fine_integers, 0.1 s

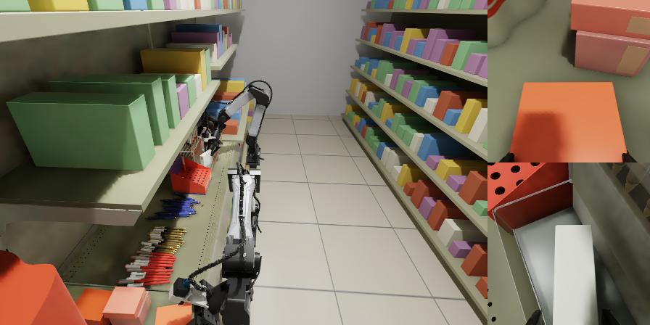R 256 -184 81, 27 65 -71, 92 -40 -1, 41. L 129 780 145, 83 21 -52, 24 -97 0, 69. Camera -51 1125 804, 7 -86 -51, -100 -8 0
25578,-18444,8063,-21526,-14011,-8695,4130,12866,77956,14463,-26181,-3249,-14695,6886

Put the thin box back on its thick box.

25075,-18798,8479,-21522,-13997,-8582,4166,13164,77511,17163,-25989,-3593,-15461,6375
